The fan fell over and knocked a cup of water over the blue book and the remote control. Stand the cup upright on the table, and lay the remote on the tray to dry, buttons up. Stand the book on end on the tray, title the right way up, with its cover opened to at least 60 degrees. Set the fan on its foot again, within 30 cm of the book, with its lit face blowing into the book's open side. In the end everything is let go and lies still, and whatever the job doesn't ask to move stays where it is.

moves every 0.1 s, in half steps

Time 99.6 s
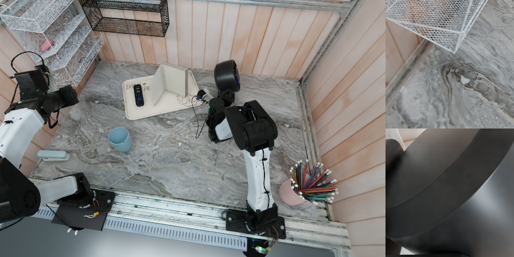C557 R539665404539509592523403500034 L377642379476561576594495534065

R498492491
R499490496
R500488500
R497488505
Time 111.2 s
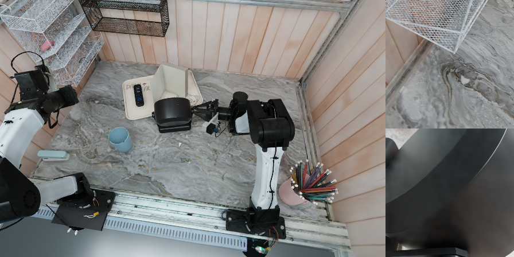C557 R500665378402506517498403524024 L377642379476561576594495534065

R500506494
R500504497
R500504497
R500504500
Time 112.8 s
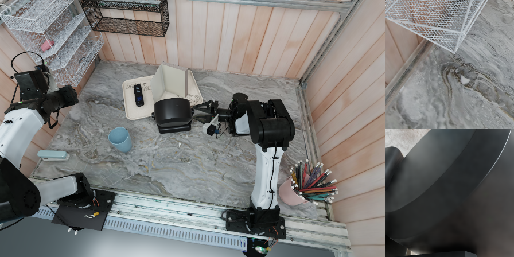C557 R500666376401506514498404528052 L377642379476561576594495534065

R524494513507504499500
R544494515507504499500
R554494514
R557492515
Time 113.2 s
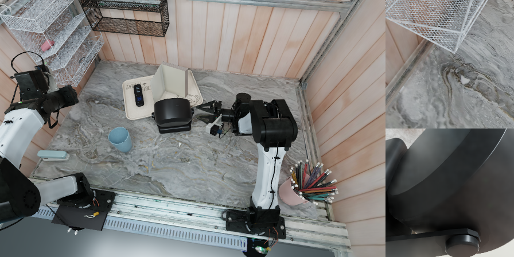C557 R505667377402507517498404527052 L377642379476561576594495534065

R549488511
R538488507
R532488504
R529490504
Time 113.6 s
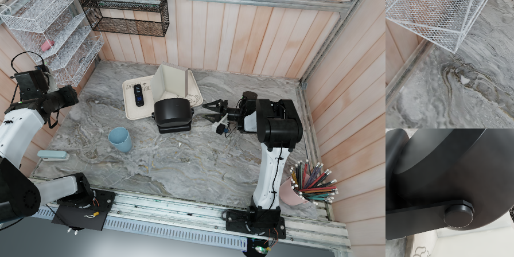C557 R511667378402507517498404526052 L377642379476561576594495534065

R527490504
R527490504
R525488505
R525488505
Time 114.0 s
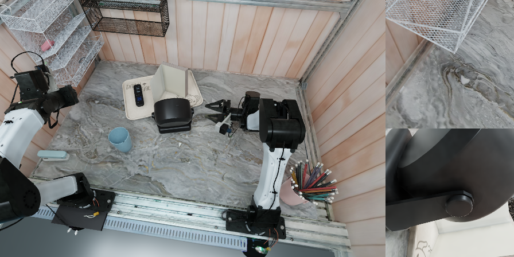C557 R514667378402507517497404526052 L377642379476561576594495534065

R519488504
R515488503
R510488502
R508488504
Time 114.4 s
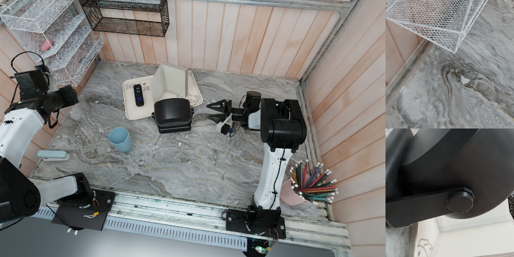C557 R514667378402507516497404527052 L377642379476561576594495534065

R510486505
R510486505
R508488504
R504492502
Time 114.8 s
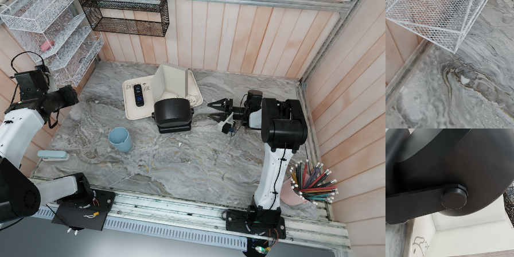C557 R516666379402507516498403525052 L377642379476561576594495534065

hold
hold
hold
hold
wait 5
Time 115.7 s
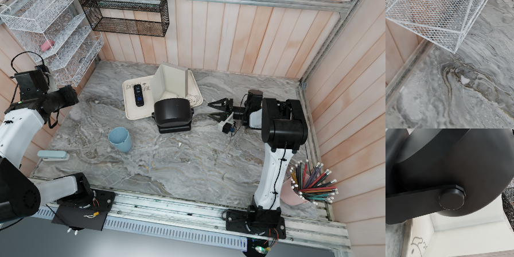C557 R516665379401506516498403524052 L377642379476561576594495534065

hold
hold
hold
hold
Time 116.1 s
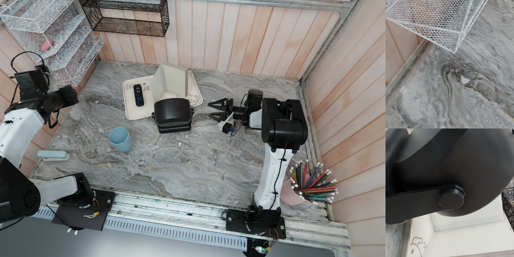C557 R516665379401506516498403524052 L377642379476561576594495534065

hold
hold
hold
hold
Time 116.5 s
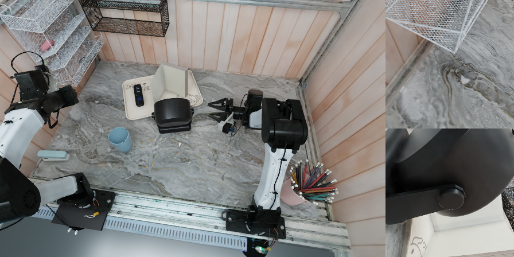C557 R516665379401506516498403524052 L377642379476561576594495534065

done
